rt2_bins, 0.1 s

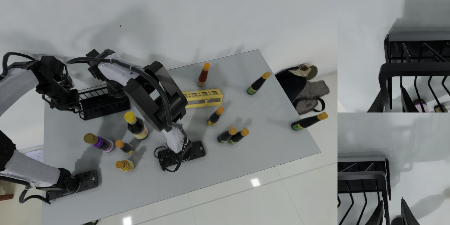R 308 -61 91, 13 -4 -99, -2 -100 4, 24. L 301 164 84, -7 -1 -100, -1 -100 1, 22. Camera -66 -165 715, 36 -9 -93, -26 -97 -1

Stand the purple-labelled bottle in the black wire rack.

0 129 128 128 128 128 128 187 128 128 128 128 128 128 190
